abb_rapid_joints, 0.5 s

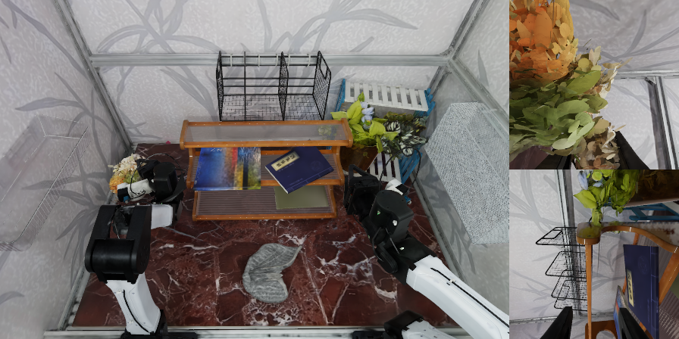R joints 25 57 37 13 18 91, 347 -201 291, 99 12 -11, -11 -1 -99, 44. L joints -2 106 51 47 -46 -91, 476 409 177, 71 69 -11, 15 1 99, 39. Camera -125 52 885, 64 0 -77, 0 -100 0
T_ROB_R: MoveAbsJ [24.9,56.7,36.7,13.3,17.6,91.4], vmax, fine, tool0;
T_ROB_R: g_MoveTo 44.0;
T_ROB_L: MoveAbsJ [-1.5,106.4,50.6,46.6,-45.5,-91.2], vmax, fine, tool0;
T_ROB_L: g_MoveTo 38.7;

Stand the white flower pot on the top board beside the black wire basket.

T_ROB_R: g_MoveTo 44.5;
T_ROB_L: MoveAbsJ [-7.7,84.8,54.7,22.8,-37.2,-83.6], vmax, fine, tool0;
T_ROB_L: g_MoveTo 0.0;
